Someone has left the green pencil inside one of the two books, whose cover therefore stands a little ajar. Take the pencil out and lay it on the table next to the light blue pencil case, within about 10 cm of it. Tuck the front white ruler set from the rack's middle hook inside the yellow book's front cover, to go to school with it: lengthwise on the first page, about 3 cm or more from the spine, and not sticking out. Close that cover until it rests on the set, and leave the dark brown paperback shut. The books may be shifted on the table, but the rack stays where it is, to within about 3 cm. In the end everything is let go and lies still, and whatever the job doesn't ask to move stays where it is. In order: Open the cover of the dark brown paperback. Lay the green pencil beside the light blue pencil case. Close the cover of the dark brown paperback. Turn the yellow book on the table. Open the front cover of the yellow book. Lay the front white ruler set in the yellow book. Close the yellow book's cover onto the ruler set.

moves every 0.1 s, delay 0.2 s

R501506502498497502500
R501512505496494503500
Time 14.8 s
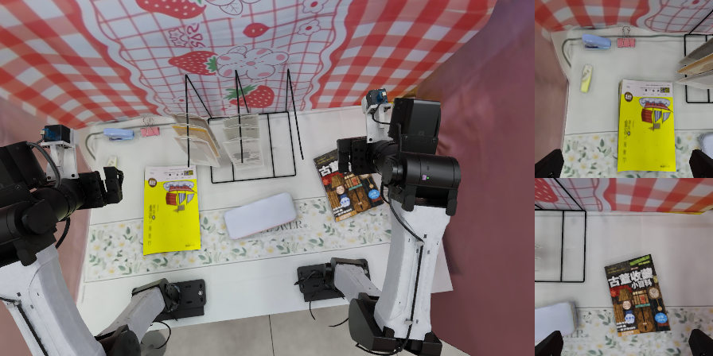C577 R548653303496589546599499511094 L412650286494587548599501511095

R507528510491492507500
R512542514486490509500
R515548514484491511484
R513546513485490511484
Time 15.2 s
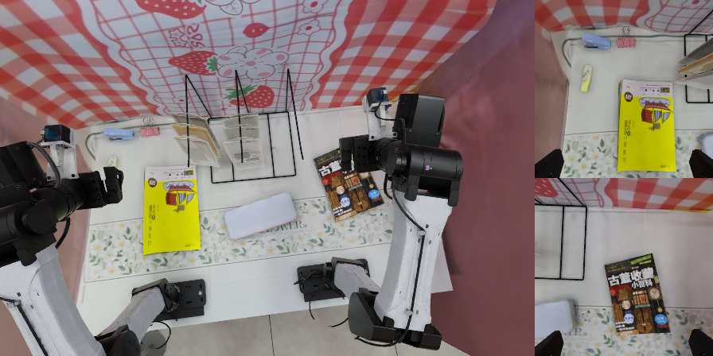C577 R552659305491592539599504514094 L412650286494587548599501511095

R511541511488490511473
R510538509489490511482
R510539508489490512472
R510540508489491512482
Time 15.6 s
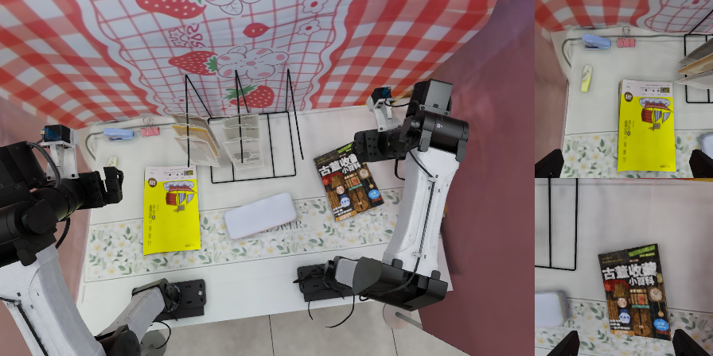C577 R558673310481595523597515518061 L412650286494587548599501511095

R510539508489491513472
R510536508490492512482
R510534509491492512474
R510534506491492513483
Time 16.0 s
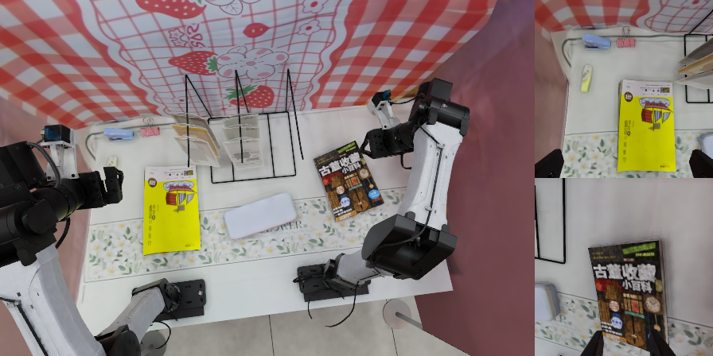C577 R564688314471595509594527521025 L412650286494587548599501511095

R511539505489492515482
R512544503488491516492
R511545502487492516500
R509543499487493516500
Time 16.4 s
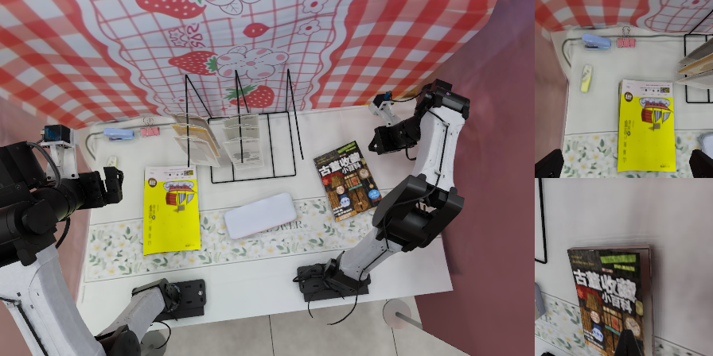C577 R570702318462592498589538524000 L412650286494587548599501511095

R504530497490495513500
R500518495492497511500
R495504492494499509500
R493496492495500508500
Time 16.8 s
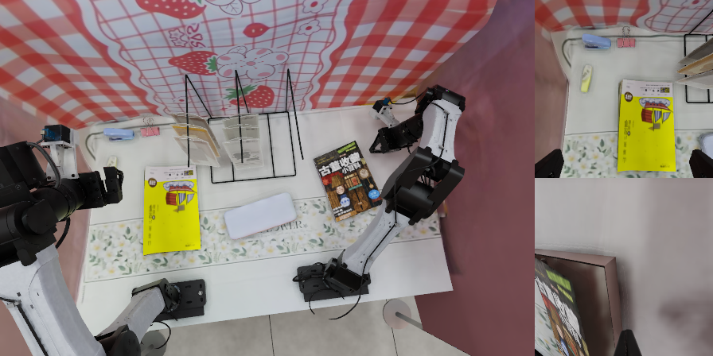C577 R576717321454588488585547525000 L412650286494587548599501511095

R491495490495500508500
R491495489495501507500
R491496489495501507500
R492497490494501507500
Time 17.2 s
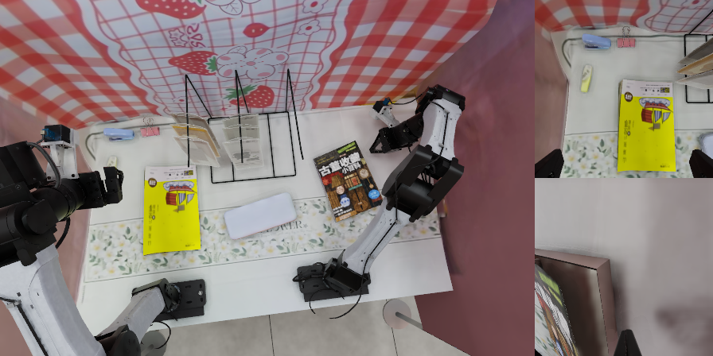C577 R576717321454588487584548526000 L412650286494587548599501511095

R492497490495501506500
R494498492496500505500
R496498495497500503500
R497499497
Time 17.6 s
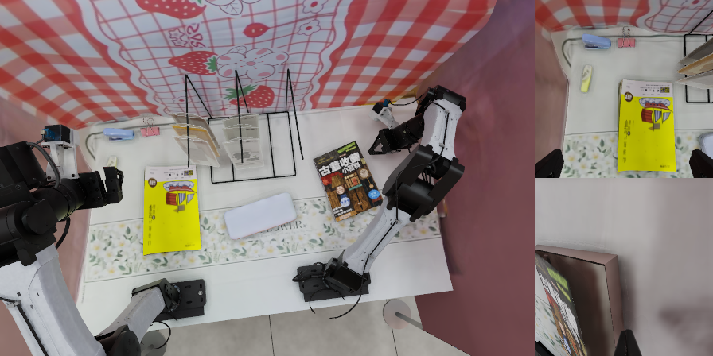C577 R574716319450585485582552524000 L412650286494587548599501511095

hold
hold
hold
R501500502
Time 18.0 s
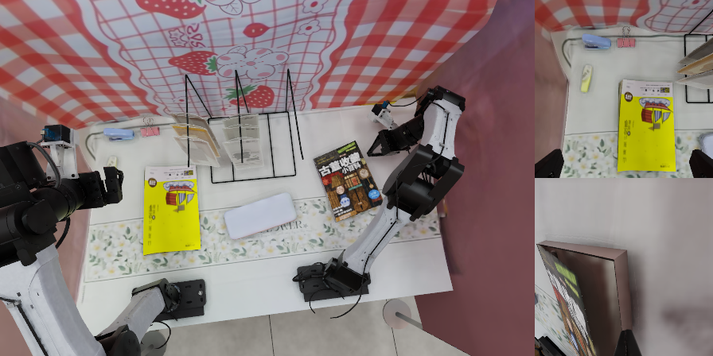C577 R573716318448584483581555522000 L412650286494587548599501511095

hold
hold
hold
hold
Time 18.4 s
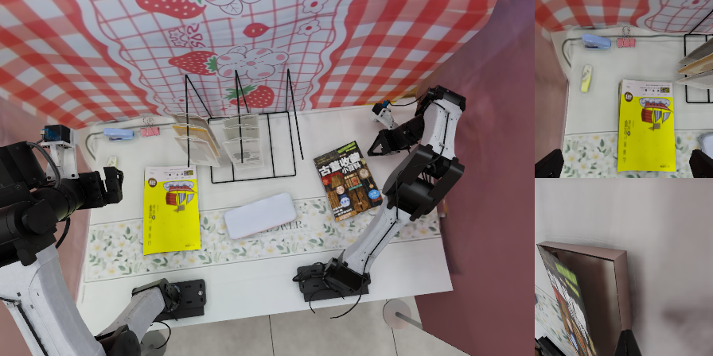C577 R574716319448584484581554523000 L412650286494587548599501511095

R499506500
R497511500
R490515497
R484518494
R481513495
R479503500504501498500
R483493505507500497500
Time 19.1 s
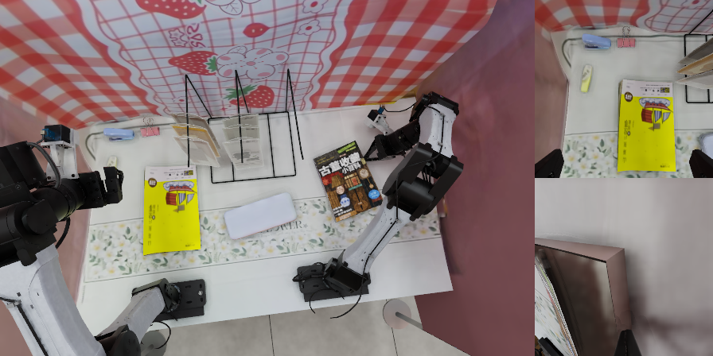C577 R570723314446581479579558519000 L412650286494587548599501511095

R484492504506500497500
R486487504505500499500
R488481503504501500500
R486469501504502498500
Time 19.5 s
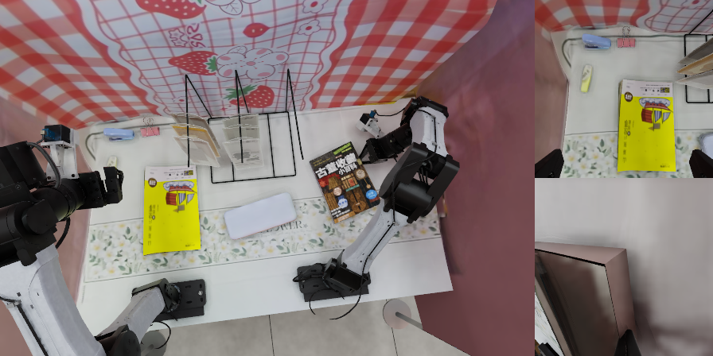C577 R566722314447583480580556521000 L412650286494587548599501511095

R483459498503503496500
R473448493503503493500
R464444490503503491500
R455449485502502490500
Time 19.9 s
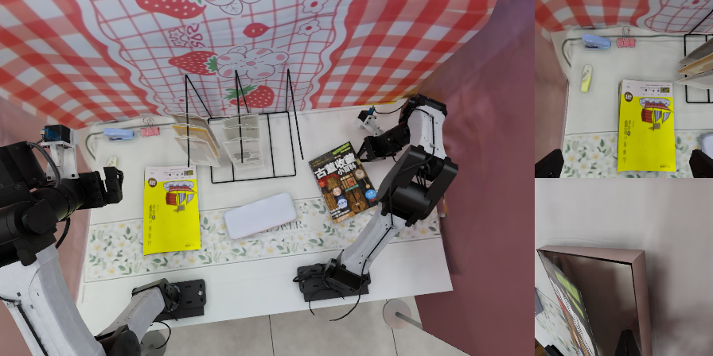C577 R563715315449585484582553522000 L412650286494587548599501511095

R452455482502502489500
R456468482502502490500
R462478483502502490500
R474488489502501492500
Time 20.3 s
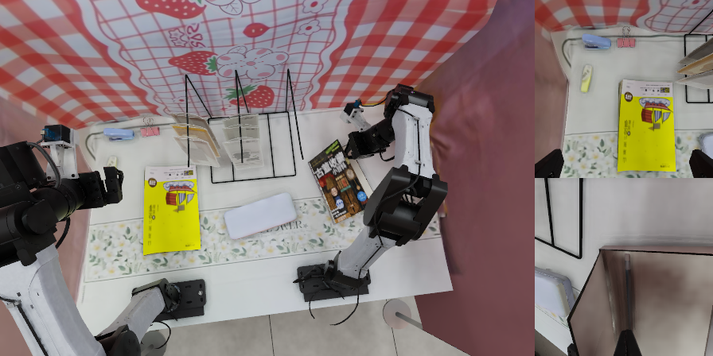C577 R547700311456589486585546525000 L412650286494587548599501511095

R483494494503501493500
R494497499504501494500
R500497501505501495500
R502496502505501496500
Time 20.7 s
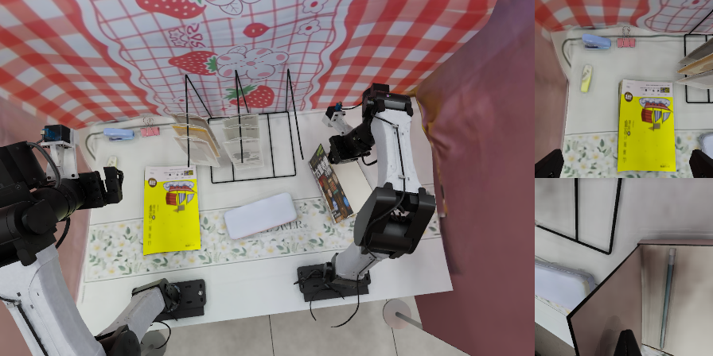C577 R539698307460590483587543525000 L412650286494587548599501511095

R502495502505501496500
R502495502505500496500
R502495502506500496500
R501496502505500497500
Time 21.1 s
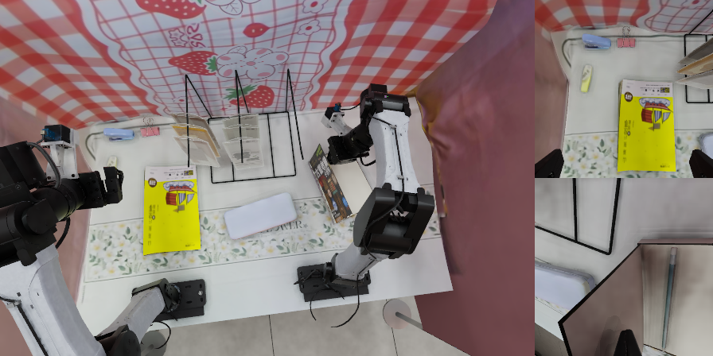C577 R539698307461591484587542524000 L412650286494587548599501511095

R501498501503500498500
hold
R500502501
hold
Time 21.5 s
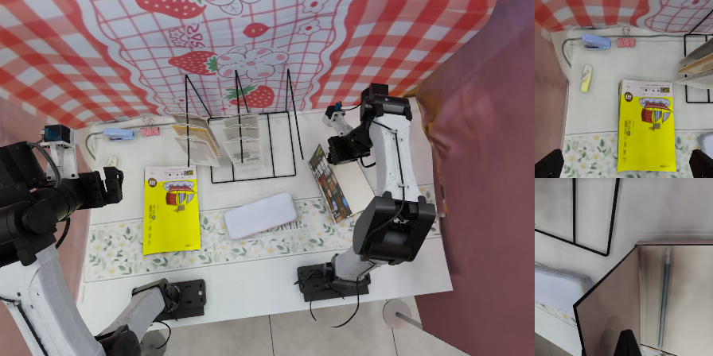C577 R539696308463592488589539526000 L412650286494587548599501511095

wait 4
R509504498502498498500
R517507496504496495500
R533513489507495491514
R546515486511494488513
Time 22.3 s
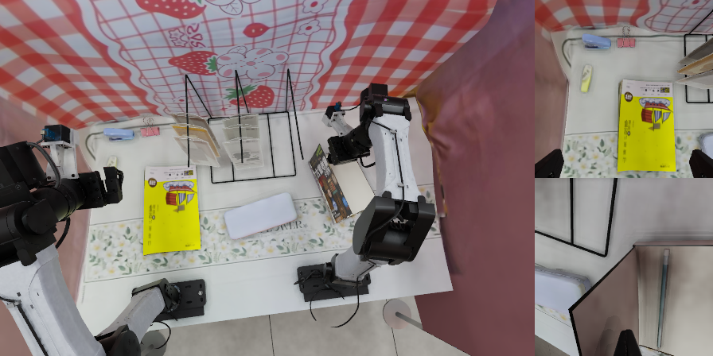C577 R540698307465593487589537527000 L412650286494587548599501511095

R549517485513496487525
R544520487514496487515
R524525491512497490510
R510528494510499492500
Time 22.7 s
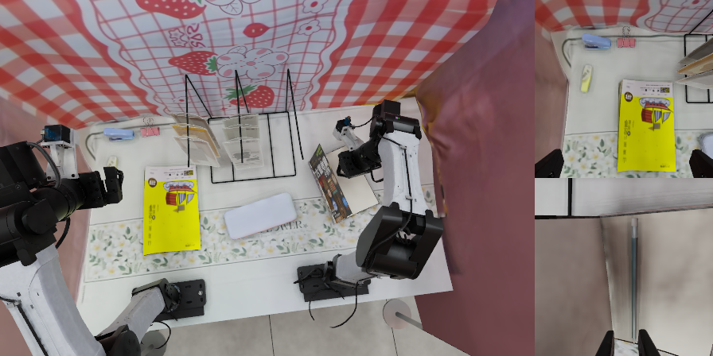C577 R552705299474596493591527531027 L412650286494587548599501511095

R494528499508499495500
R485526502507499496500
R485524506506499498500
R490523508506499498500
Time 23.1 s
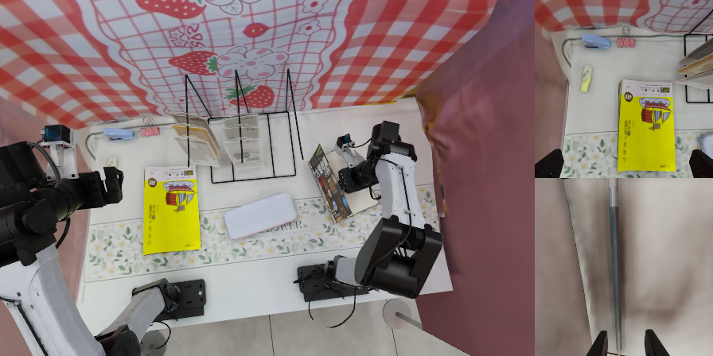C577 R551715294479598496592521533029 L412650286494587548599501511095

R499518509505501499500
R500515507504501499500
R501510506
R501508504
